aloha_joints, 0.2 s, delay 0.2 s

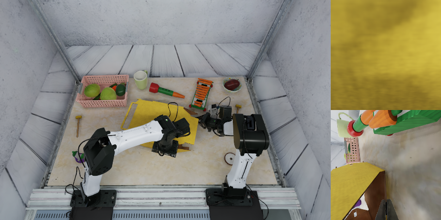R joints -2 112 43 24 -51 45, 398 -192 40, 48 75 -45, -12 -45 -89, 3. L joints -60 115 94 -72 0 -45, 183 -22 99, -3 3 -100, -26 -96 -2, 62. Camera -140 -36 950, 55 1 -83, 0 -100 -2
[-1.052, 2.003, 1.649, -1.250, 0.008, -0.788, 0.67, -0.040, 1.959, 0.755, 0.424, -0.887, 0.780, 0.03]

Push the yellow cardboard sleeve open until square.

[-1.035, 2.032, 1.706, -1.266, -0.001, -0.780, 0.65, -0.040, 1.965, 0.759, 0.410, -0.892, 0.778, 0.00]
